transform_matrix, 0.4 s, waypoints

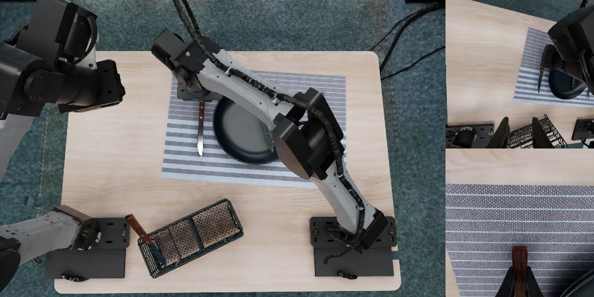R 335 44 28, 12 -2 -99, -6 -100 1, 13. L 248 189 271, 26 -19 -95, 13 -96 23, 26. Camera 26 6 858, 20 -1 -98, 0 -100 1
right matrix: 0.991 -0.057 0.125 0.335 -0.055 -0.998 -0.017 0.044 0.125 0.010 -0.992 0.028; gripper: 0.013
left matrix: 0.957 0.126 0.262 0.248 0.179 -0.965 -0.192 0.189 0.229 0.230 -0.946 0.271; gripper: 0.026

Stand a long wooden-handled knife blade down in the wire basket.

right matrix: 0.991 -0.057 0.123 0.335 -0.055 -0.998 -0.019 0.043 0.124 0.012 -0.992 0.024; gripper: 0.034
left matrix: 0.957 0.125 0.263 0.248 0.179 -0.965 -0.192 0.189 0.230 0.231 -0.945 0.271; gripper: 0.027
